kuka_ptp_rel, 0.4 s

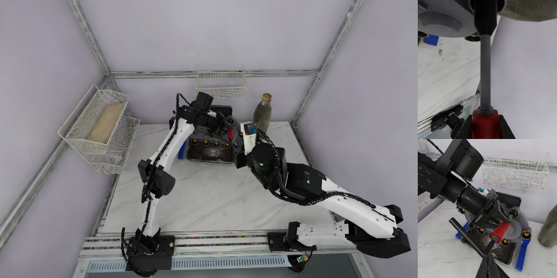R joints 64 69 83 -35 43 14, 248 -52 424, 92 31 -26, 33 -95 2, 0. L joints -30 124 140 -64 38 -68, 403 -48 314, 14 -79 -59, 31 -53 79, 24. Camera -118 58 881, 64 -1 -77, -2 -100 0

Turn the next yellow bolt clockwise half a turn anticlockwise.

R: PTP_REL {A1 -7.15, A2 7.94, A3 1.14, A4 8.10, A5 -6.77, A6 -2.88}
L: PTP_REL {A1 0.04, A2 1.77, A3 2.77, A4 -0.24, A5 -1.64, A6 0.00}
L: GRIP(0.0)
